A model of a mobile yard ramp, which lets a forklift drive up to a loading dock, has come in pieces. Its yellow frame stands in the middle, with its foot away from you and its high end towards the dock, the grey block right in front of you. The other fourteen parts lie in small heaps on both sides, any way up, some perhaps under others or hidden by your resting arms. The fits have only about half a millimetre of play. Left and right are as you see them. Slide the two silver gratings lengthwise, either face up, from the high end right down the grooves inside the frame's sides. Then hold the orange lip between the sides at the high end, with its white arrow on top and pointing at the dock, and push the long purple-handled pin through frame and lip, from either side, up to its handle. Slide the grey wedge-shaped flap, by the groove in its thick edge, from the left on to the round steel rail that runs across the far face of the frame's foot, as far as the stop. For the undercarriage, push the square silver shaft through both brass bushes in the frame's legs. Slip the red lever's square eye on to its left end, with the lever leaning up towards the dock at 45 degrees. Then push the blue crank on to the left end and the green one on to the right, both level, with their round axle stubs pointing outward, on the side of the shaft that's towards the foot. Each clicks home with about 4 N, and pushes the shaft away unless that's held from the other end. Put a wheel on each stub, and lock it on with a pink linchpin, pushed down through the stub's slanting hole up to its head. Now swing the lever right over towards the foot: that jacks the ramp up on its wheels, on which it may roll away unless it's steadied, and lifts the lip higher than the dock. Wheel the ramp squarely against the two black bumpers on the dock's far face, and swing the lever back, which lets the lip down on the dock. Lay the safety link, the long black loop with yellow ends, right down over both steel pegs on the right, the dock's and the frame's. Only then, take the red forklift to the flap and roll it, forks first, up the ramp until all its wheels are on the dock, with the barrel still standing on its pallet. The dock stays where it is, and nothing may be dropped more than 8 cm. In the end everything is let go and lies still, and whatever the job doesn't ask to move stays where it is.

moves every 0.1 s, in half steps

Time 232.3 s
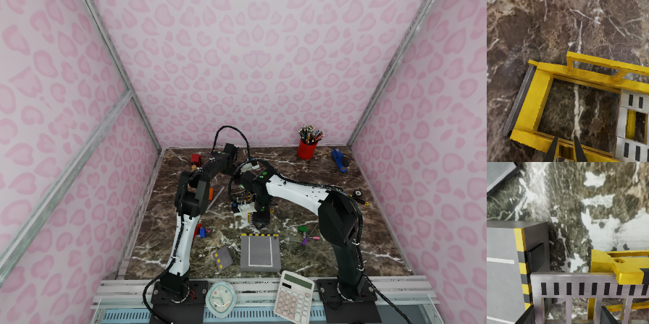C549 R512702341491598481503519598057 L506709398567574503522484404013

R498522547 L493518487491498504500
R498524549500498498509 L491518488491500504500
R501524551 L491520488491500506500
R500524549500496498514 L491518488491500506500
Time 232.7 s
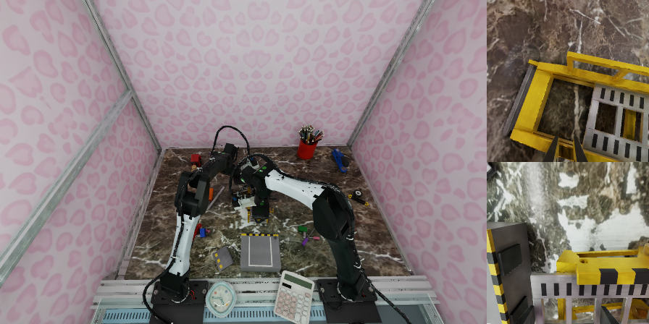C549 R512703348490598482504519598060 L506709398567574503522484404013

R500524545 L491518488491498504500
R500522539496496499496 L491518488491498504500
R503518532495498497489 L491520488491500504500
R505514523495498497493 L491520488491500506500
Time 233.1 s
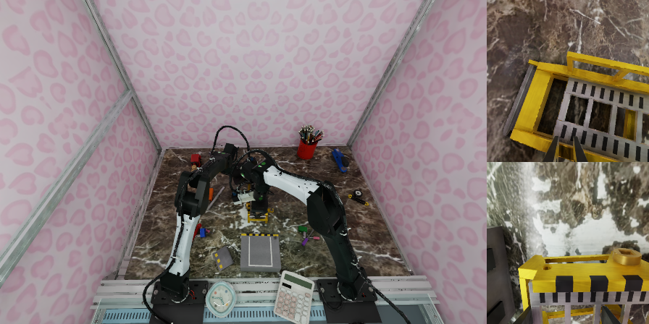C549 R511705355490598483503517598060 L506709398567574503522484404013

R508514517495498497500 L491518488491500504500
R509514512493498495500 L491518488491498504500
R507516513493498495500 L491518488491498504500
R507518515493498495500 L491520488491498504500
